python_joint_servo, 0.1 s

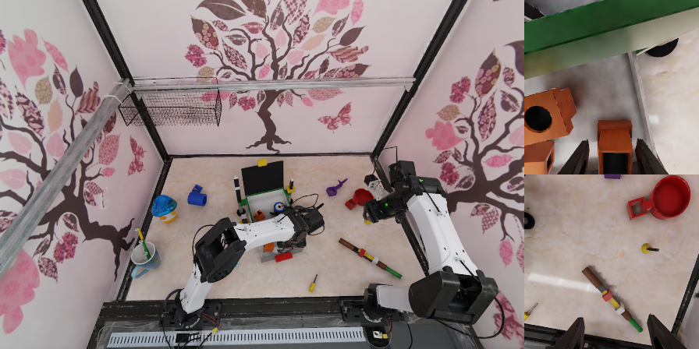R joints -9 76 76 -77 -5 -23, 255 -332 207, 25 4 -97, 24 -97 2, 61. L joints -62 118 90 -54 -13 -60, 231 -48 55, 26 0 -96, -2 -100 0, 41. Camera -125 60 888, 64 -1 -77, -3 -100 -1
right.servo_j([-0.148, 1.331, 1.332, -1.336, -0.081, -0.397])
right.gripper.move(0.061)
left.servo_j([-1.085, 2.057, 1.575, -0.950, -0.230, -1.042])
left.gripper.move(0.041)

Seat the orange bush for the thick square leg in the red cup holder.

right.gripper.move(0.062)
left.servo_j([-1.084, 2.060, 1.576, -0.944, -0.221, -1.034])
